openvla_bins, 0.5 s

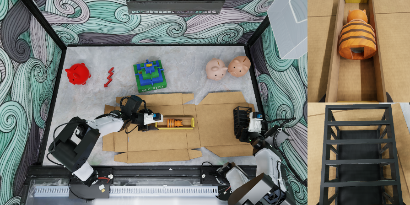R 451 127 857, 8 -29 95, 99 13 -5, 69. L 10 106 886, 76 22 60, 1 93 -36, 55. Camera 893, 0 -35 -94

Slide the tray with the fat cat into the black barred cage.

128 125 118 128 128 128 72 126 126 128 127 129 130 124
